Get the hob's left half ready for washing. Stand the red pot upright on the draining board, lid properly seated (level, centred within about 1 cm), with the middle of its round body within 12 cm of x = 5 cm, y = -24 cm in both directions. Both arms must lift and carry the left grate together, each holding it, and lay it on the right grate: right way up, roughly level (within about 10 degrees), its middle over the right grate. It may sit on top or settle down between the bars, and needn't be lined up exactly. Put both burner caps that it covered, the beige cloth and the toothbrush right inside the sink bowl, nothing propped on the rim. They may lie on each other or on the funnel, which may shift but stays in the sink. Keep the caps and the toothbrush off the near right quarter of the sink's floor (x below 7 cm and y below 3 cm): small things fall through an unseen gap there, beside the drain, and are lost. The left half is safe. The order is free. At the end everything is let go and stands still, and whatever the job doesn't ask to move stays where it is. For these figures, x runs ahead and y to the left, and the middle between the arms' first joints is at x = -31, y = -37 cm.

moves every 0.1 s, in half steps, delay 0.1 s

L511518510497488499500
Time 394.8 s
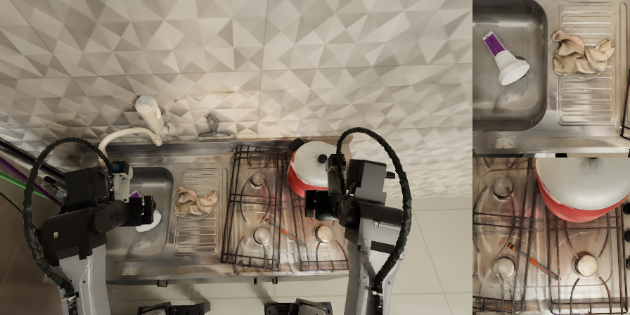C561 R558655299500590544600500499093 L428657300498591542600499507093

L520534519494474496500
L540568539490450493500
L547588553488426492500
L553610570485404492500
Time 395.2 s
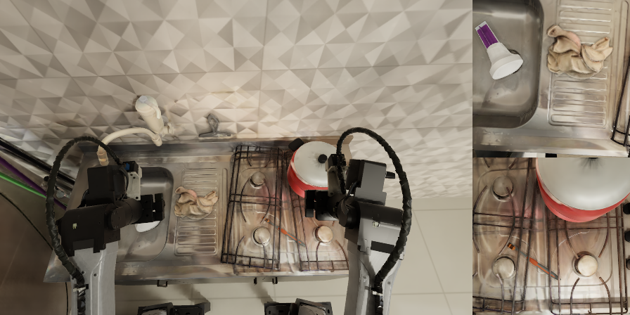C561 R558655299500590544600500499093 L433664302496593537599498517093

L551616578487390491500
L550618578488382492500
L551618576490378493500
L553614572490378493500
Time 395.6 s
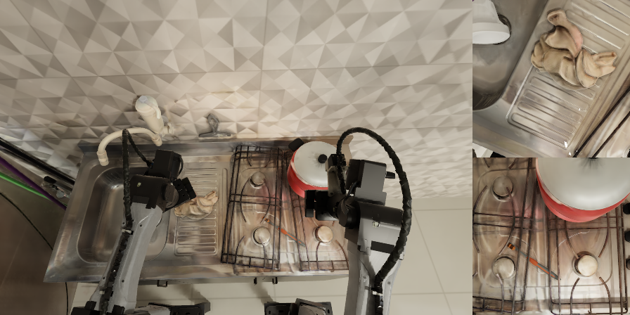C561 R558655299500590544600500499093 L444685310487597519582500557093

L556606573491380495500
L551588562494392496500
L544580548492404497500
L530558526492424497500
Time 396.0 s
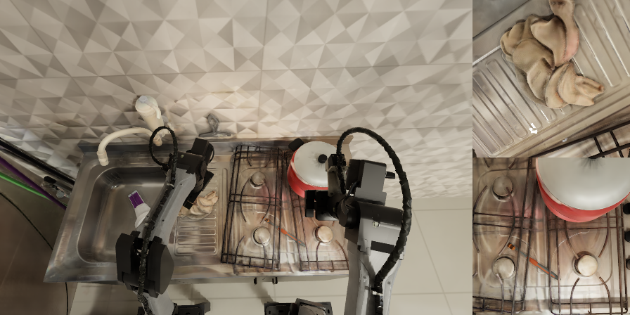C561 R558655299500590544600500498093 L454704321484599505542502591093

L522542510490442498500
L512522492488462499500
L505510482489478501500
L501504478487488501500
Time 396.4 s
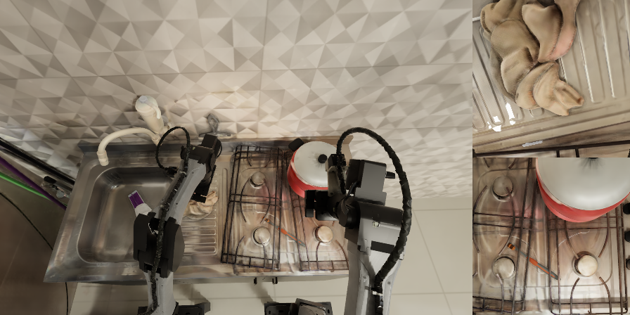C561 R558655299500590544600500498093 L459711324485599501517501599093

L498504477488492503500
L497504479488496503500
L497506479488498503500
L498506481490498502500
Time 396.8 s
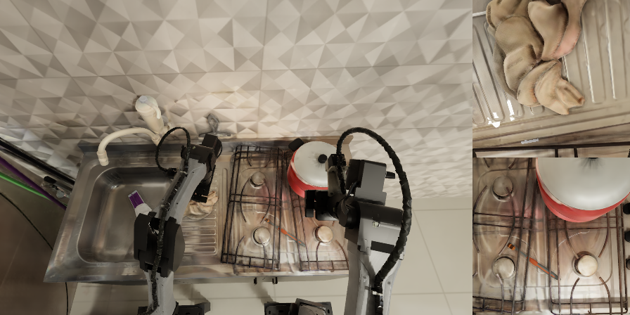C561 R558655299500590544600500498093 L459710323485599500513502599093

L499504487492500502500
L498502492
hold
hold
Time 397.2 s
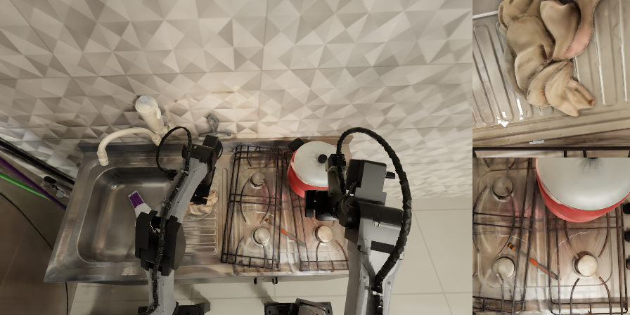C561 R558655299500590544600500498093 L459711321484599496512506599093

hold
hold
L496526500
L490550498
L480598494
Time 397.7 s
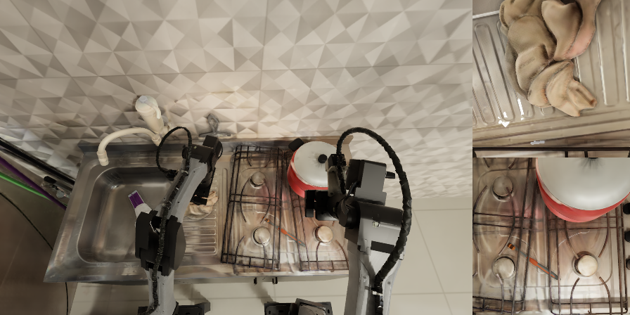C561 R558655299500590544600500498093 L459712321484599495512507599093

L474630497
L472636506508500498500
L473628522514500496500
L479598532516500497500
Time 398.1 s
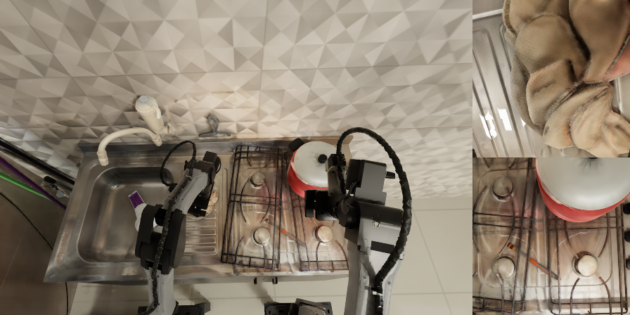C561 R558655299500590544600500498093 L455731315483598489512513598093

L486574531516502497500
L491540528514502498500
L492520521510500498500
L492518515506500499500
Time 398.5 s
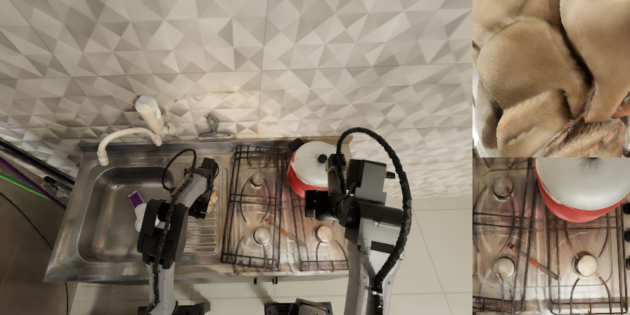C561 R558655299500590544600500498093 L454741318484599494513509599093

L491516509
L491516504
L491516504
L492516502500500500460
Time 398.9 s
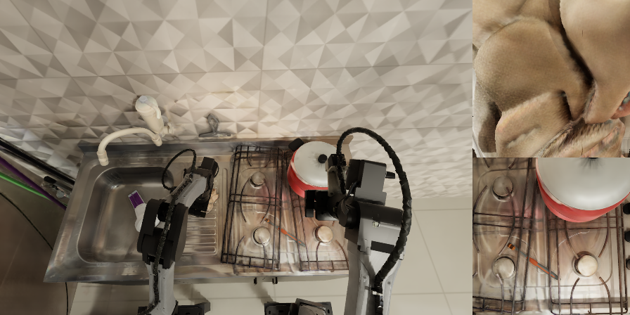C561 R558655299500590544600500498093 L454741319485599496513506599093

L492514497500500500460
L492514488496500502460
L496520486494500501460
L494524483492500502460
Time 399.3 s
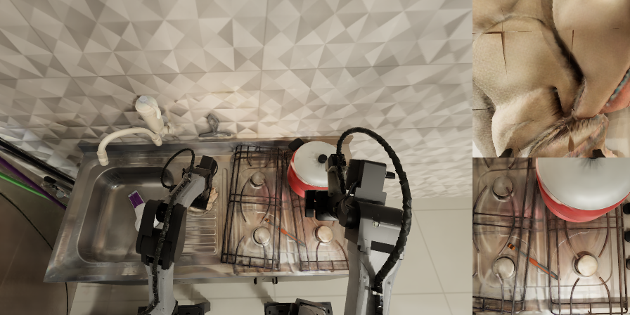C561 R558655299500590544600500498093 L453740321485599499513503599038

L494524483492500502472
L497518488494500501477
L497518488494500501477
L497514488494500501476
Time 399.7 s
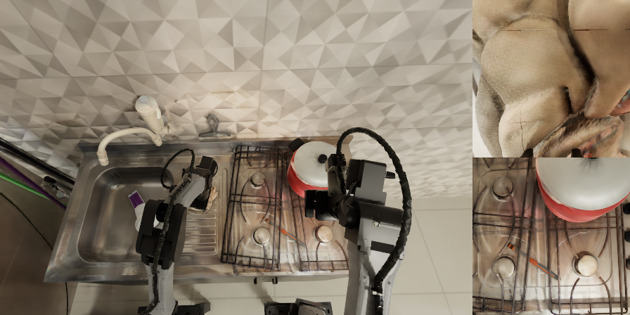C561 R558655299500590544600500498093 L453741321485599498513504599024

L497512488
L497508488
L497504488
L497504488
L497504488
L497504488
L497504488
L497504488
L497504488
L497504488
L497504488
L497504488
L497504488
L498504490
L498504490
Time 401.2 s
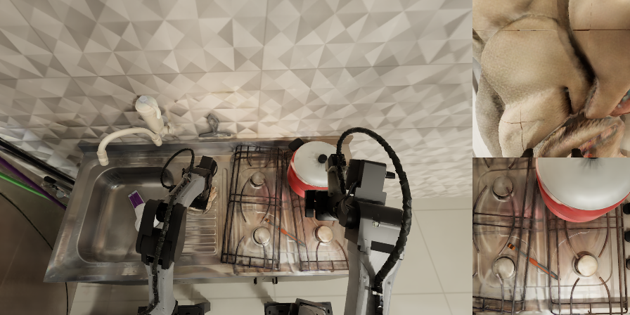C561 R558655299500590544600500498093 L453741320485599498513504599024

L498504492
L498504492
L498504492
L498504492
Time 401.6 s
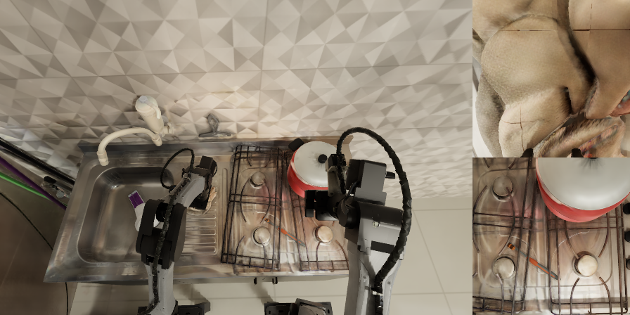C561 R558655299500590544600500498093 L453741320485599497513505599024

L500504491
L499504494
L499504494
L499504494
L499504494
L500504496
L500504496
L500504496
L500504496
L501504497
L501504497
L501504497
L501504497
L501504497
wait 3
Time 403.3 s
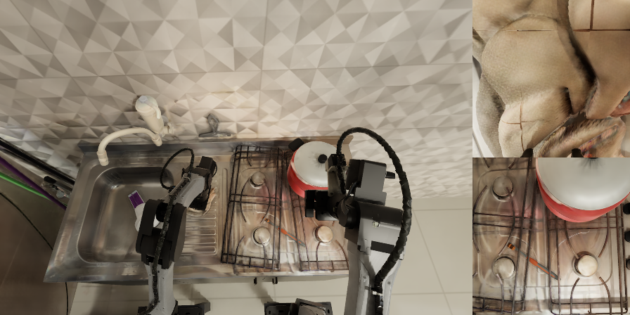C561 R558655299500590544600500498093 L453741319484599496513507599025

L499478494
L498452490
L468432478503512503490
L438412471508524503490
R519512509506490493469 L392416475518544505490
R540524519510480484469 L359424495531560505490
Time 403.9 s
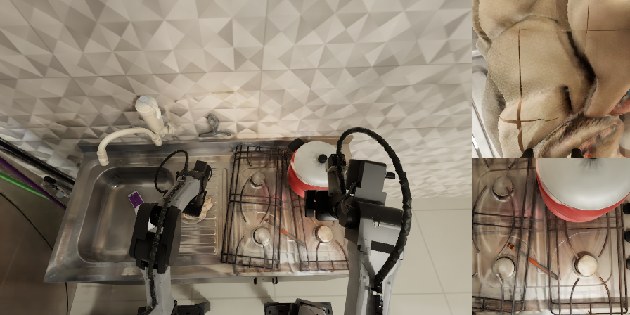C561 R558655299501590544600500499086 L446738310483598487518516597024

R576548535520460471484 L338442511539574508490
R597556552532440459500 L331454530543584511490
R616560570543422449500 L327462556546592514490
R621556585550410442500 L323464571548598513490
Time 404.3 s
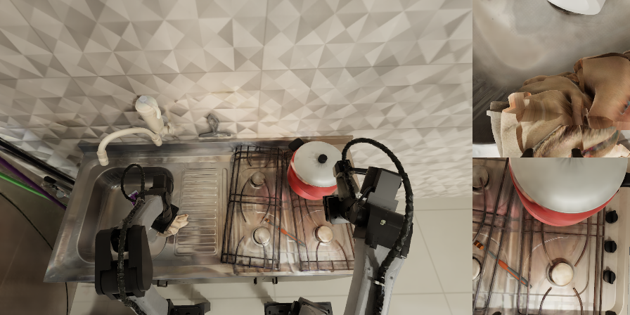C561 R571667301504588547599489511063 L419736299485598492543514589024

R624550597556402436500 L321470590547602511490
R623554604557398432500 L318474602545606512490
R622558602557398432500 L321488618542606514490
R620556597558398429500 L324498630539604513490
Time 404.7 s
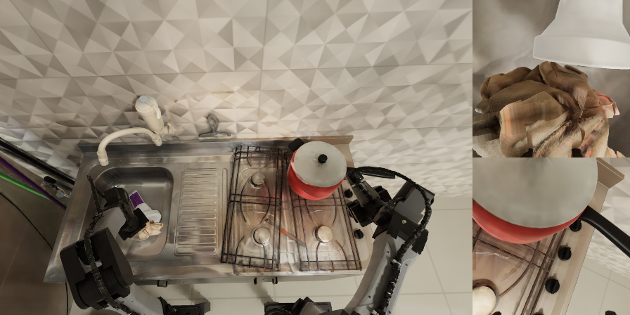C561 R592680312502577564582462542063 L393742300491600503573505568025

R604544586554406435500 L346510638538592515490
R587532574550414442500 L363520638537580518490
R562502562545432450500 L400534630533560518490
R542486549539446460500 L422544627530544517490
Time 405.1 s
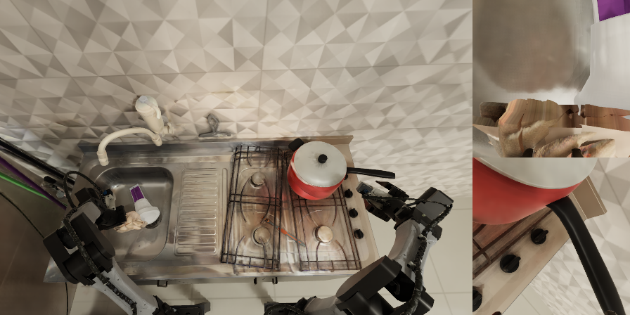C561 R610694322491564576548436560063 L372754313498599512593497536025

R513482529528464476500 L443544624528528518490
R499482518518476487500 L451542627530518517490
R493488508512484497500 L456518620530512517490
R494490505507490501500 L464504612530508517490
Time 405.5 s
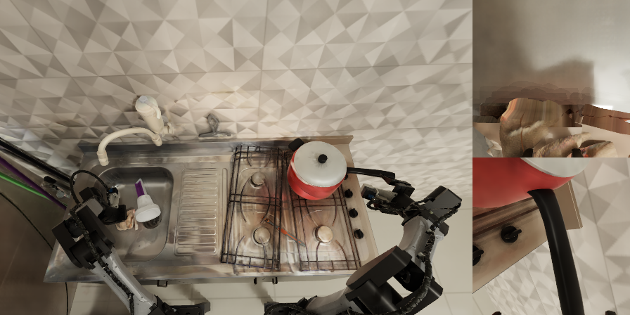C561 R613693326487557581528423558063 L366769322501599512597496525024

R495492504505492502500 L475498593527508516490
R495496504504494505500 L484498576525506515490
R495498503503496505500 L487498568524506513535
R495502498 L487498563524506513535
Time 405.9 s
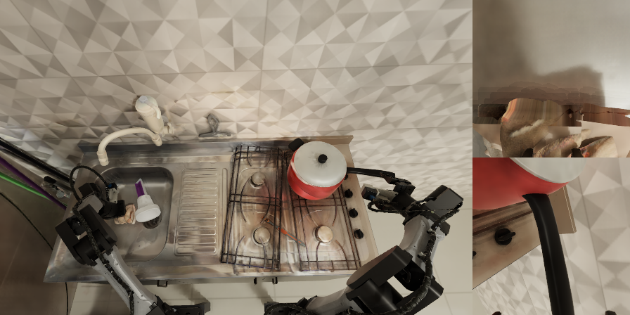C561 R613691327485554583525421556063 L363770327499599515597498524027

R497502497 L488496561521506512527
L490496555519506513520
L490496555519506513520
L490496555519506513520
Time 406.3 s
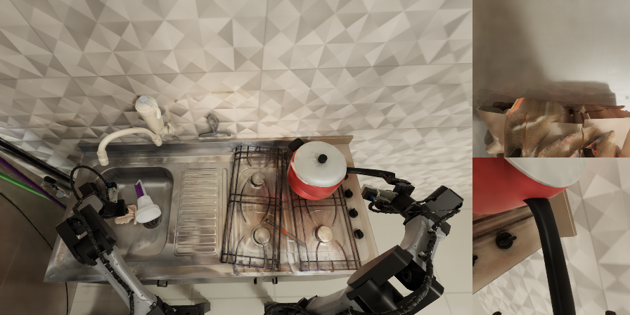C561 R613691327483554583527422556063 L363770328499599516597497523038

L490496555519506513520
L490496555518506511520
L490496555518506511520
L490496555518506511520
L490496555519506513520
L490496555519506513520
L490496555519506513520
L490496555519506513520
L490496555518506511520
L490496555518506511520
L490496555519504513520
L490496555519506513520
L490496555519506513520
L500500500500500500520
L500500500500500500519
L499500503500500500519
L503500507501502502519
L502500510503502501519
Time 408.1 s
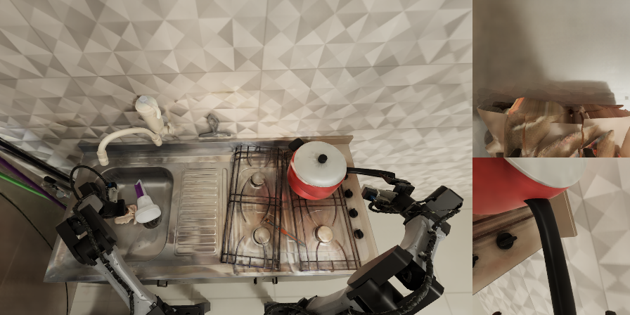C561 R612691327483554583527422556063 L363769328499599516597497523038

L502500510503502503519
L502500510502502504519
L502500510502502504519
L502500510502502504519
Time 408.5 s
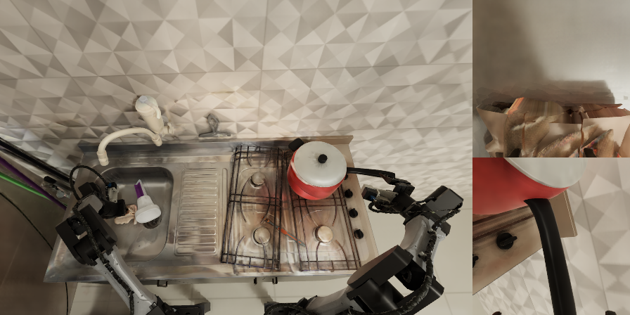C561 R612691327483554583527422556063 L364769328500599516597497523039

L502502508502502504518
L500500509502502504518
L500500509502502504518
L501500511502502504518
L501502511502502504518
L501502511502502504518
R500504509489500505491 L501502511502502504526
R500508520480502509491 L501502511502502504526
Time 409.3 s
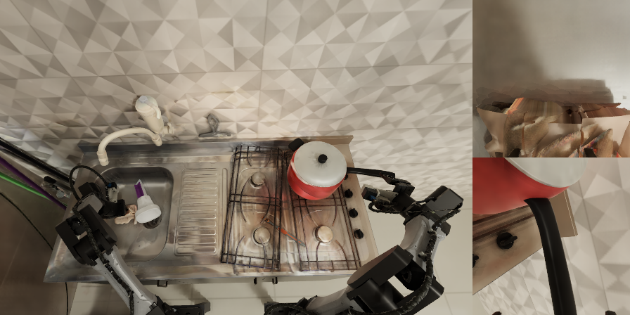C561 R613691327483554582527422557061 L364769327500599516597496523039

R499518536458504519495 L501502511502502504526
R486530546441504530500 L501502511502502504526
R474544549430504535500 L503478505503502505526
R464558537425506539500 L507456501502502504526
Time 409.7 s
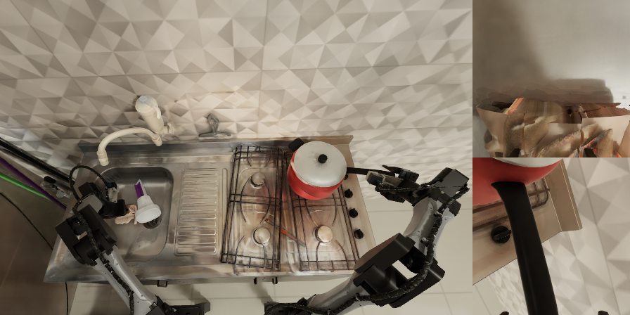C561 R618691337482565574531432567054 L364769327500599516597496523039

R451580518433508536500 L512410488503502505526
R442592509443508533500 L513366481503502505526
R438598485448508531500 L505330473509502509506
R439604473448510531500 L476284487520502519500
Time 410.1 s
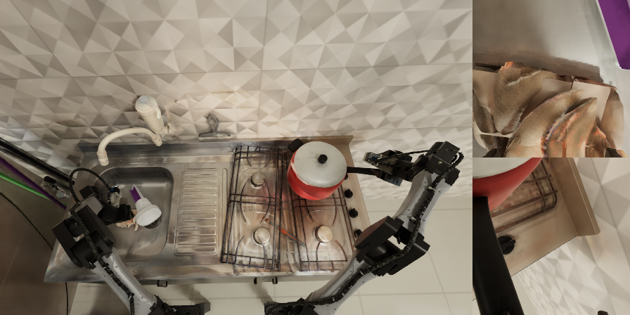C561 R617694347478576561539449577054 L371766318507599507597492524065

R443600443443516533500 L458270480530500526500
R445594420434522539500 L455282466530502528500
R438592394429528542500 L461322454527502525500
R430586378424532546500 L468352455526504523500
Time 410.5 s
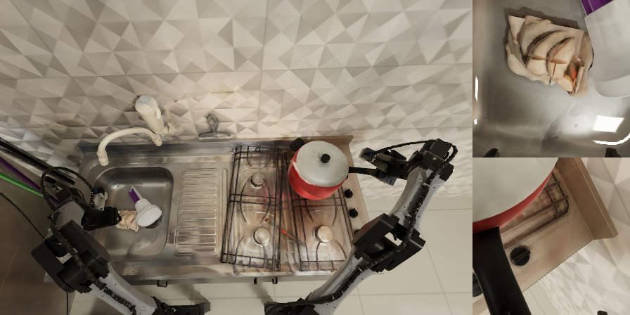C561 R614698346475580554549463579053 L369739307503599511597494525066

R426562378441536539495 L471384476524506522500
R425514381456542529494 L473400495524508522500
R421484391474546516494 L472418520524508522500
R424488407484548512500 L473430532524506522500
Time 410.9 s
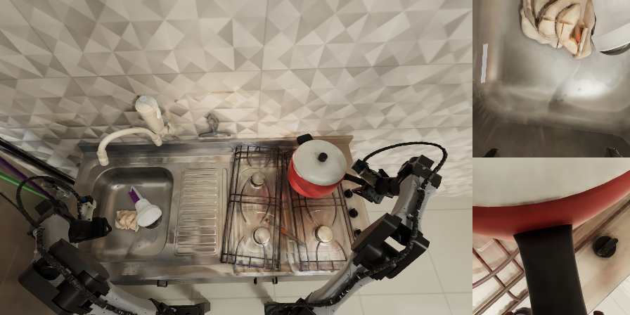C561 R604709330467587535566495575048 L369728297502599512597495526066

R442492437494542505500 L471436538524504522500
R459486459500534500500 L472436539524504522500
R480484481503522497500 L468434541525504521500
R487486491501512497500 L468434541525502521500
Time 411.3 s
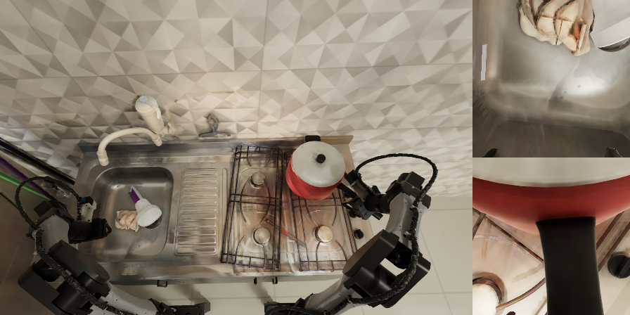C561 R596710318471588537580502560046 L369728296502599512597495524066

R489488496 L471438538523502520500
R487490495 L473452532517502518500
R487490495 L478470524512502512500
R484490494 L485486516506500508500
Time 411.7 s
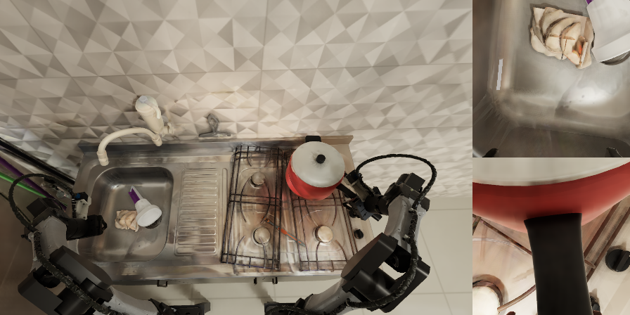C561 R596709318473589538583501556046 L367721299496598520597499523066

R487488495 L492496510
R488490497 L498500505
R489492496 L499500503
R491498495
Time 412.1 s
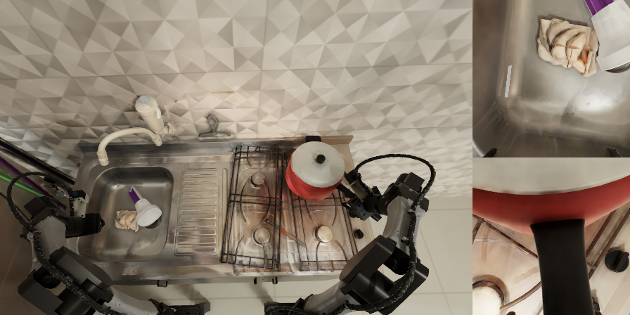C561 R595708318474589539583499556046 L365719301493597522597501523066

R494502496
R496502495
R496502495
R494502496
R496502495
R496502495 L498502496
R497502497
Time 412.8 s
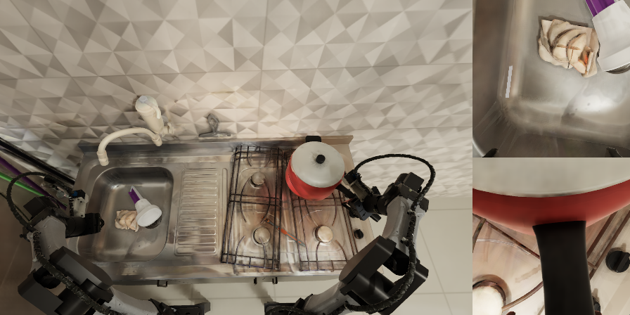C561 R595708318474589538583500556046 L365719301493597522597502524066

hold
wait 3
R493504514501496502500
R488508526501492502500
R481512540501488502500
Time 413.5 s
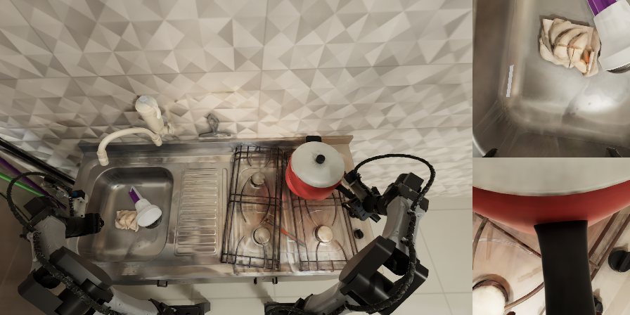C561 R594708317473589538582501557046 L365719301493597522597502524066

R481516553503484501500
R486518555502486499500
R492518550504488498500
R503512536505494497500
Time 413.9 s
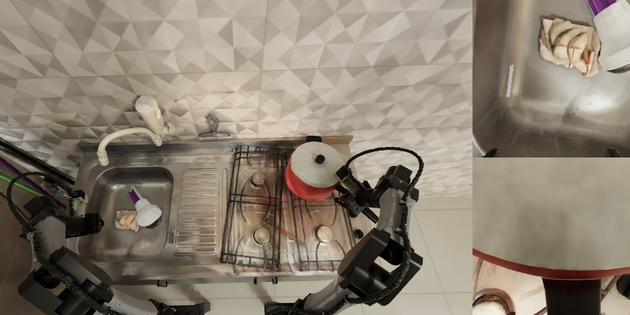C561 R589710323469589535578503562046 L365719301493597522597502524066

R513506527505496497500
R517504523505498496500
R517504523505498496500
R516506521505500496500
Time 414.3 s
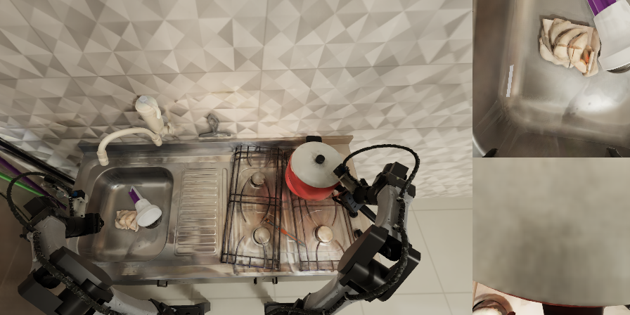C561 R588710324468588534577503564046 L365719301493597522597502524066

R516508521505500496500
R515506517505500496460
R511504515505500496460
R507500510503500497473
